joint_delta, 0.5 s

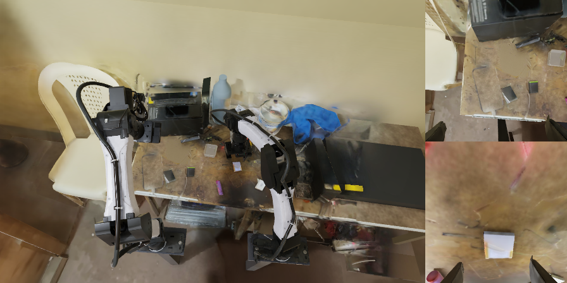R joints 26 125 101 -75 -1 13, 346 -60 45, -14 -4 -99, 22 -98 0, 58. L joints 12 78 99 -83 6 10, 281 275 303, 48 0 -88, 1 -100 1, 92. Camera -150 32 970, 53 2 -85, 7 -100 2

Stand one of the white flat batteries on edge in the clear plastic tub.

R499512470541509500499
